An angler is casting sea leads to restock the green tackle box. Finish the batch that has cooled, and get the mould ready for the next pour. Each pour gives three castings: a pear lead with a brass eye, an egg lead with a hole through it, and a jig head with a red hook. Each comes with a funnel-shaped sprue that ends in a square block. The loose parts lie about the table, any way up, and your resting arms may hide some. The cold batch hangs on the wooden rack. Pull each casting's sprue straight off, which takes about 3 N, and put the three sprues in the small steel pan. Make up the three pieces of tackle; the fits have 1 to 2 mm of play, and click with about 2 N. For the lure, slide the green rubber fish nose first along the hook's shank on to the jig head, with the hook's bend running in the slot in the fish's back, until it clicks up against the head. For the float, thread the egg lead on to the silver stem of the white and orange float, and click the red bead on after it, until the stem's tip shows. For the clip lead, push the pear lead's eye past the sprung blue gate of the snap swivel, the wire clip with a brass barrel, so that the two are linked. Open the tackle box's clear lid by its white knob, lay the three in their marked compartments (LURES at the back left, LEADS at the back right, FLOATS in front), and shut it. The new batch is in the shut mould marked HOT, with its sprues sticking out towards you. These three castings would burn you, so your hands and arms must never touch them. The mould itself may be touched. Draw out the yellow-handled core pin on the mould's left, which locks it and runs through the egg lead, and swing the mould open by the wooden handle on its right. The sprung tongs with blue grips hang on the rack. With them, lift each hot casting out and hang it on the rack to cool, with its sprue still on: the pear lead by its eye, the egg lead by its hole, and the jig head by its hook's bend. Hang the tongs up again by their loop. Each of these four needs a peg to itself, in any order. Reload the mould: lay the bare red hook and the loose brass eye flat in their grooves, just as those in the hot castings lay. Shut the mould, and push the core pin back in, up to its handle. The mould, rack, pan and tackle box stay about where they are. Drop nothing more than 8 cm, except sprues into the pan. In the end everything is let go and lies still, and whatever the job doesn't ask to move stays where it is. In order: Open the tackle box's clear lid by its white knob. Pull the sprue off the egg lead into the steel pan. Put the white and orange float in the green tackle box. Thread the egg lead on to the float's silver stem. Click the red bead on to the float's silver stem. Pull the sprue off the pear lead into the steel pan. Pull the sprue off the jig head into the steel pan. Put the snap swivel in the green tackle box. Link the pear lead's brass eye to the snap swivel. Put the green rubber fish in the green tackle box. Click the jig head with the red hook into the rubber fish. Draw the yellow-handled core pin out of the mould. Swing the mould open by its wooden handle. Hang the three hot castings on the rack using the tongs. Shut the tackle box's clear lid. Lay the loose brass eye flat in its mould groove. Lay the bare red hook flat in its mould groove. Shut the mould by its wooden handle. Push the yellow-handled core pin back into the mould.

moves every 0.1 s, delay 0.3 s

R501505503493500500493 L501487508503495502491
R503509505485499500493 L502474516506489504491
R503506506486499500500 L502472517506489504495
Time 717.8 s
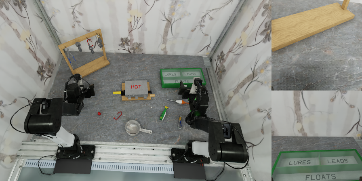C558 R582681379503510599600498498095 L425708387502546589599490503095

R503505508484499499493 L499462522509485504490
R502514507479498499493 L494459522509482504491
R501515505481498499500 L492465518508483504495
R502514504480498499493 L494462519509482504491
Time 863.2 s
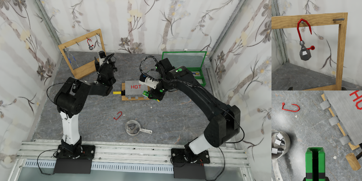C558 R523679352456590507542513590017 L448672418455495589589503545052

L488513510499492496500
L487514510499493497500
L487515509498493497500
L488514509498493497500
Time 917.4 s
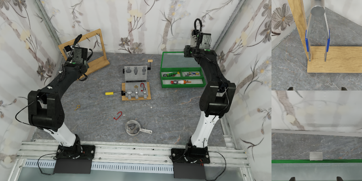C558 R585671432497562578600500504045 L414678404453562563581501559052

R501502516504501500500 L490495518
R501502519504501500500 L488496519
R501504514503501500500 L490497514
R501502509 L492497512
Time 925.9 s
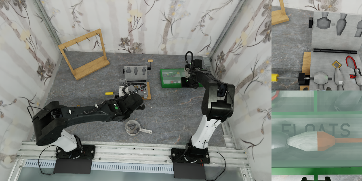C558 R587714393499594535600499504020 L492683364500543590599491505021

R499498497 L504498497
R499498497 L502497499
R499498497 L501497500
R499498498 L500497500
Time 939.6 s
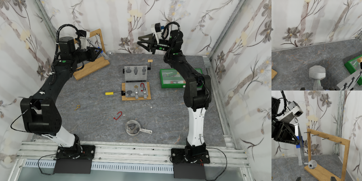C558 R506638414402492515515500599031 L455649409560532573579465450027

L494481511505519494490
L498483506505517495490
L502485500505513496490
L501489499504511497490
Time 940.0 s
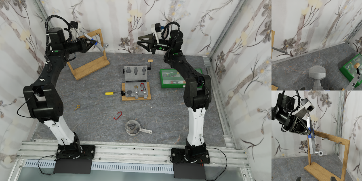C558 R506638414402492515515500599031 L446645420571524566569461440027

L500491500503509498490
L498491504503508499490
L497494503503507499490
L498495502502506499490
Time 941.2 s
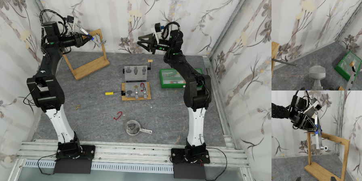C558 R506638414402492515515500599031 L442644427581520556558459430027

L502494498502503499490
L501496498
L500497500
L500498500
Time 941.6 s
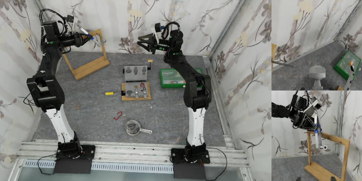C558 R506638414402492515515500599031 L442643426582519554557460428027

hold
hold
hold
hold
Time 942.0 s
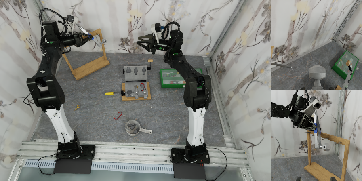C558 R506638414402492515515500599031 L443642426583518553555460427027

hold
hold
L496501504
L493502508500499500490
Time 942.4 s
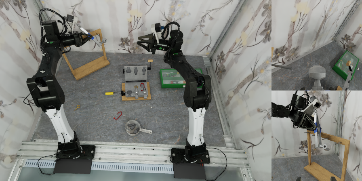C558 R506638414402492515515500599031 L443642426583518553556461427027

L491502510501498500490
L494503507
L495502506
L496500506
L495500507
L494501507501499500490
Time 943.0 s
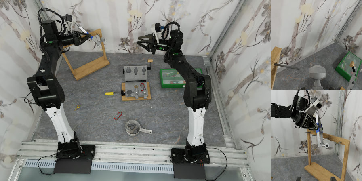C558 R506638414402492515515500599031 L440643428582518554557461427027

L494502506
L497502504
L499501503
hold
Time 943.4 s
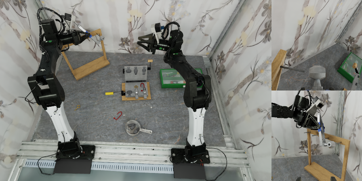C558 R506638414402492515515500599031 L439643431582517555557463427027

hold
hold
hold
hold
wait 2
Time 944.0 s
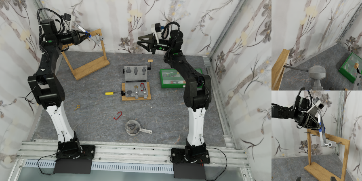C558 R506638414402492515515500599031 L438643431581517556558463427027

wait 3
L500500500505501504490
L500500500511502508490
L500500500516503512490
L500501500518504514490
L500501500514503511490
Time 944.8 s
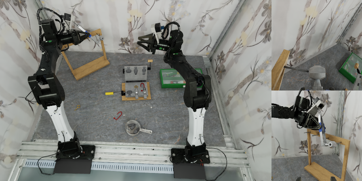C558 R506638414402492515515500599031 L438643432581517556558464427027

L500502500509502507490
L500502499505501504490
L500502499503500503490
hold
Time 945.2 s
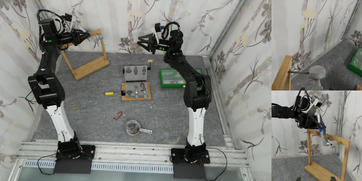C558 R506638414402492515515500599031 L438643432581517556558481421027

L500502500
L500502500
hold
hold
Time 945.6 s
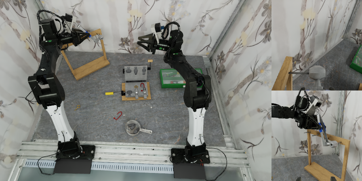C558 R506638414402492515515500599031 L438643432582517555558484420027

hold
hold
hold
hold
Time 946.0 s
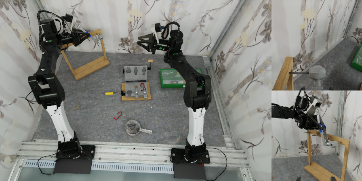C558 R506638414402492515515500599031 L438643432582517555558486419027

hold
L497500504
L494500507
L492500510499500499490
L492502510
L492503509
L492501508
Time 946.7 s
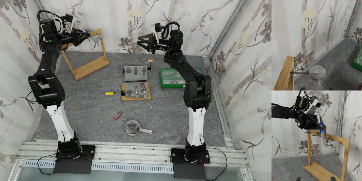C558 R506638414402492515515499599031 L437643432581517556558486420027

L492501508
L491502509
L492501508499501499490
L494501506
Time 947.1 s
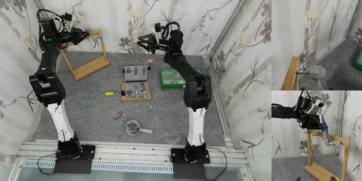C558 R506638414402492515515499599031 L436643435581517556559485420027

L496501503
L497500501
L497500501
L497500501
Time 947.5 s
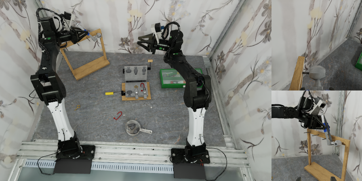C558 R506638414402492515515499599031 L434644437581518557559484421027

L497500501
L498500500
hold
hold
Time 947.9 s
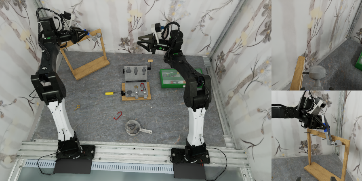C558 R506638414402492515515499599031 L434644438581518556559484421027

hold
hold
hold
L500501500500500500509
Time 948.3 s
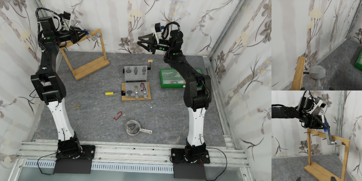C558 R506638414402492515515499599031 L434644438581517556558484420027

hold
hold
hold
hold
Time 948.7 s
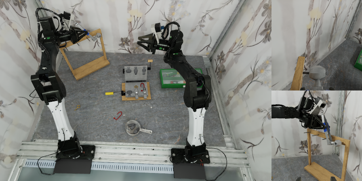C558 R506638414402492515515499599031 L434644438581517555558484420027

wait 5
L497495498
L494489495501499499500
L491484492501499498500
L489479490502499497500
L488475488502499497500
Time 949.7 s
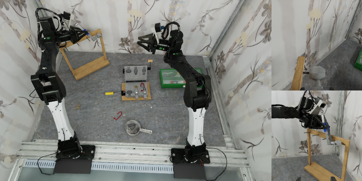C558 R506638414402492515515499599031 L433644437581517555558484420027

L487470486502498497500
L491471486502498498500
L497473488
L503477489
